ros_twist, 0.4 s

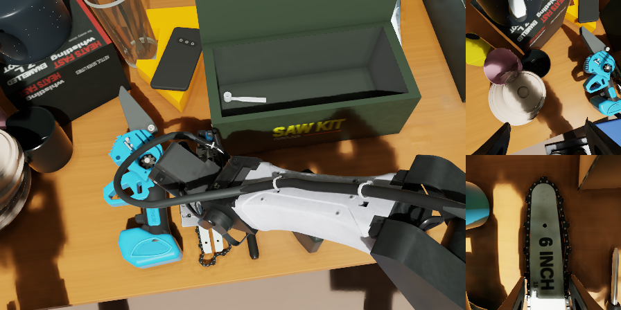R 254 76 22, 34 21 -92, 17 -97 -16, 45. L 253 373 295, 45 -10 -89, -21 -98 1, 74. Camera -1 -1 711, 45 4 -89, 3 -100 -4

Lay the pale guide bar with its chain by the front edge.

right_twist: {linear: {x: 0.000, y: 0.001, z: -0.001}, angular: {x: -0.01, y: 0.00, z: 0.00}}
right_gripper: {position: 0.038}
left_twist: {linear: {x: 0.000, y: 0.000, z: 0.000}, angular: {x: 0.00, y: 0.00, z: 0.00}}
left_gripper: {position: 0.074}
